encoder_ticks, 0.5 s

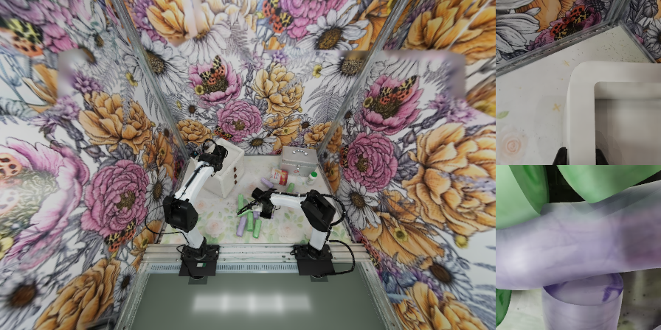R joints 49 107 65 -48 -1 -26, 205 -65 19, -1 0 -100, 97 -26 -1, 24. L joints -17 98 97 -69 -44 -71, 387 309 263, 44 59 -68, 86 -50 11, 17. Camera -128 55 901, 65 -1 -76, -1 -100 1
2607,3262,2782,1498,2039,1754,24,1855,3160,3148,1261,1543,1241,17

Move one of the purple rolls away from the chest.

2610,3264,2784,1497,2040,1758,10,1855,3160,3148,1262,1543,1241,3
